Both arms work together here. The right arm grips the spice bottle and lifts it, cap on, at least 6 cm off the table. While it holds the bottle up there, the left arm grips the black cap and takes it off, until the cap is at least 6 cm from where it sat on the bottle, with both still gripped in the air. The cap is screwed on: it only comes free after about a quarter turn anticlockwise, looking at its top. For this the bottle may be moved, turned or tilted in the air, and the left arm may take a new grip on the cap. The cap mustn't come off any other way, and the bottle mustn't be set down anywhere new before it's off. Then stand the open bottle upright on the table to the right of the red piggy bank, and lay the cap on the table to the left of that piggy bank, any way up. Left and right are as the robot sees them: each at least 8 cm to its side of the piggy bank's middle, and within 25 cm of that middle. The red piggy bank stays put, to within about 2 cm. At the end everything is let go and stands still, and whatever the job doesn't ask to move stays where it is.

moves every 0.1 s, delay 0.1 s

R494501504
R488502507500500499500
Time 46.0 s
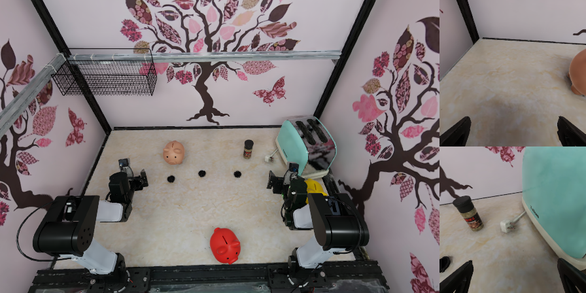C549 R568698383496531595599510501096 L406700380480538590598503521095

R471505519501501497500
R457503532503502495500
R449501541505504494500
R452498542506507495500
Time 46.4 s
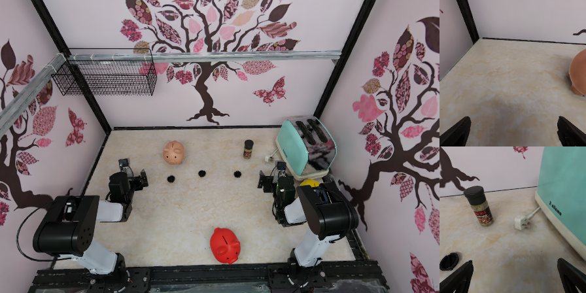C549 R554702390493532594600505506096 L406700380480538590598503521095

R458500541507509495500
R461504540506509495500
R474508536505509496500
R484509532505508497500
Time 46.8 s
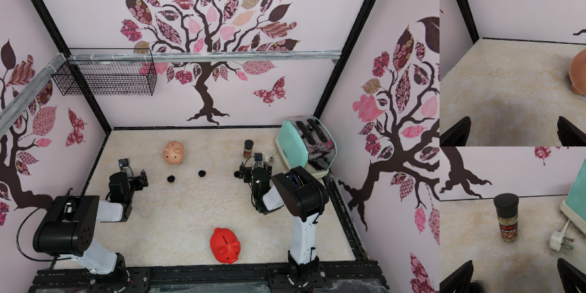C549 R537704403497527596600500504096 L406700380480538590598503521095

R497507522504507498500
R502504514504506499500
R504500507503504500500
R502497505503503500500
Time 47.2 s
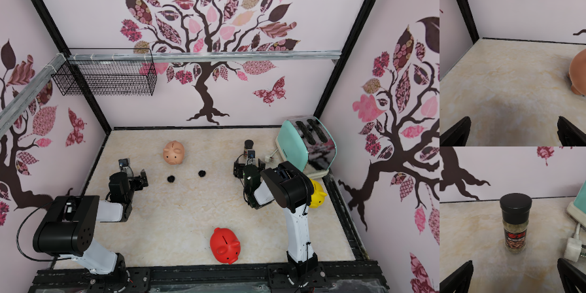C549 R536707407502525597600498499096 L406700380480538590598503521095

R501496504503502500500
R500497504
R501498504
R501499504
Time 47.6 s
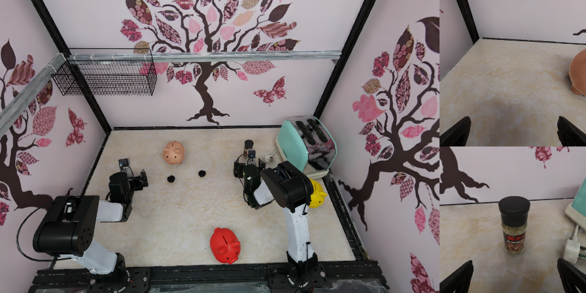C549 R536706408502524597600498498096 L406700380480538590598503521095

R500500503
R500500503
R500500503
R500500503
R500500503
R501500503
R501500504
R501500503
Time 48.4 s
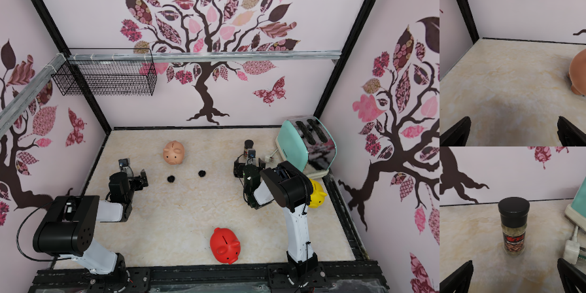C549 R536706408502524597600498498096 L406700380480538590598503521095

R500500502
R500500502
R500500502
R500500502
R500500502
R500500502
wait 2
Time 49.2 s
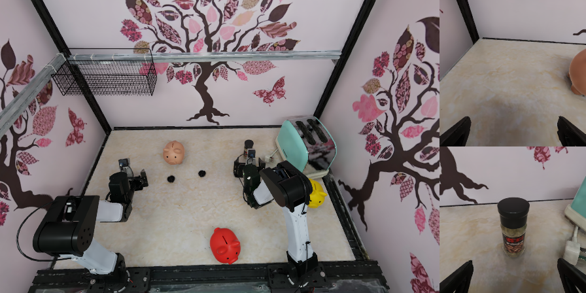C549 R536706408503523597600498497096 L406700380480538590598503521095

hold
hold
R500502506
R500505511
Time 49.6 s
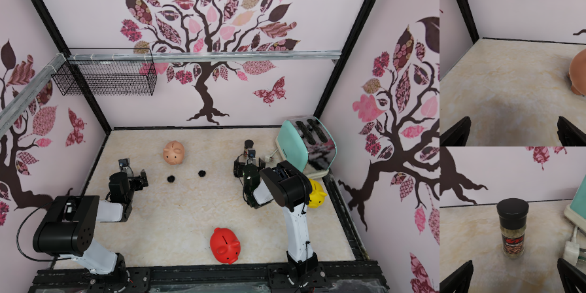C549 R536706409504522597600498497096 L406700380480538590598503521095

R500509522499500500492
R500513529499499500492
R502514533498499500489
R502517531497498499493
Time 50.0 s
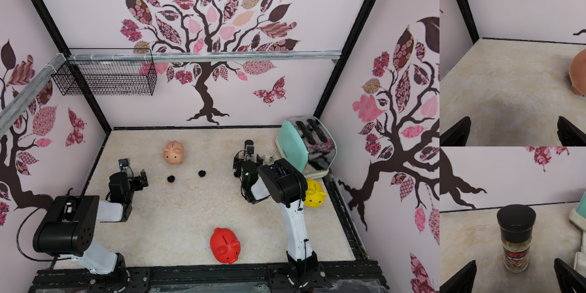C549 R536708419505520598600499495084 L406700380480538590598503521095

R500517523496497499492
R499515518496497499495
R498513510495497499500
R498511506496497499500
